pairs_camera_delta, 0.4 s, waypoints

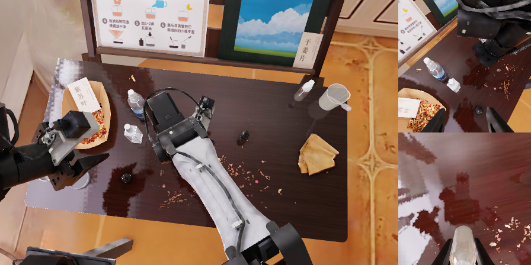R -14 36 732, 11 6 99, 92 37 -12, 25. L -193 24 565, 63 -20 75, 53 82 -22, 50. Camera 760, 0 -25 -97

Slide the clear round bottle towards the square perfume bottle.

R: position x=-5 y=+18 z=-8 rotation rx=+4.2 ry=+1.6 rz=+4.8 grip=-4 | L: rotation rx=+0.1 ry=-0.1 rz=+0.0 grip=+1
